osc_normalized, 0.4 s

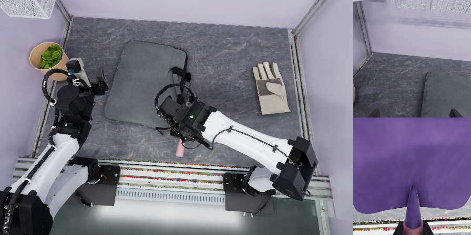R 162 -35 120, 10 8 -99, -14 -99 -9, 18. L 346 304 208, 98 8 -19, 9 -99 5, 71. Camera -15 -12 846, 31 1 -95, 6 -100 1

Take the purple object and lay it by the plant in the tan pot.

[0.309, 0.058, 0.057, 0.062, 0.004, -0.290, 1.00, -0.218, -0.272, 0.021, 0.122, 0.085, -0.256, -0.51]
